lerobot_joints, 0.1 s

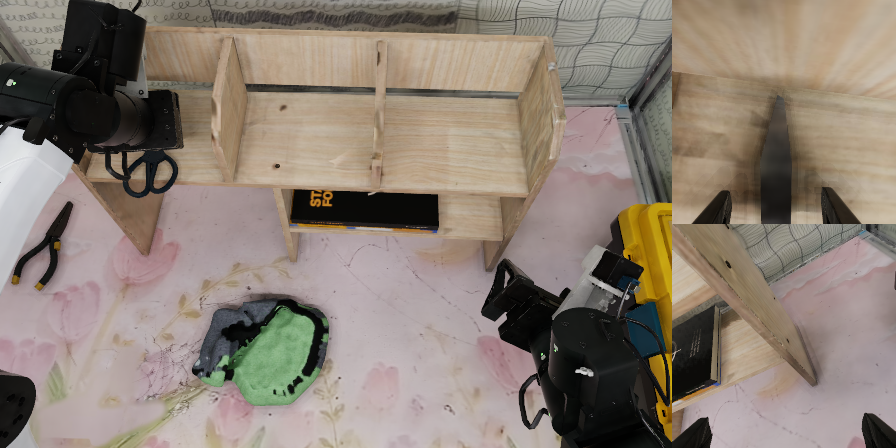R joints 17 44 30 -14 18 37, 298 -266 201, 88 -4 -46, -26 -88 -41, 91. L joints -15 112 123 -67 -13 -16, 483 219 269, 56 6 -82, 10 -100 -1, 53. Camera 57 -38 819, 46 3 -89, 2 -100 -2
{"right_j1.pos": 17.3, "right_j2.pos": 43.6, "right_j3.pos": 29.7, "right_j4.pos": -14.0, "right_j5.pos": 18.1, "right_j6.pos": 37.0, "right_grip.pos": 100, "left_j1.pos": -15.1, "left_j2.pos": 112.2, "left_j3.pos": 123.0, "left_j4.pos": -67.4, "left_j5.pos": -12.6, "left_j6.pos": -16.4, "left_grip.pos": 58}

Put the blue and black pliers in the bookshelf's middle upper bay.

{"right_j1.pos": 17.3, "right_j2.pos": 43.6, "right_j3.pos": 29.7, "right_j4.pos": -14.0, "right_j5.pos": 18.1, "right_j6.pos": 37.0, "right_grip.pos": 100, "left_j1.pos": -15.7, "left_j2.pos": 112.1, "left_j3.pos": 127.5, "left_j4.pos": -72.5, "left_j5.pos": -12.9, "left_j6.pos": -16.7, "left_grip.pos": 59}
